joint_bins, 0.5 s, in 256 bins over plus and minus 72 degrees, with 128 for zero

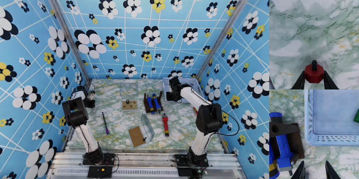R joints 13 108 88 -52 3 12, 422 -219 116, 32 1 -95, 0 -100 -1, 39. L joints 23 118 83 -45 10 33, 398 448 28, 22 -7 -97, -18 -98 3, 29. Camera -124 65 896, 64 1 -77, 1 -100 0

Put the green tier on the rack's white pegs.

113 134 132 137 129 126 104 128 128 127 129 128 128 0
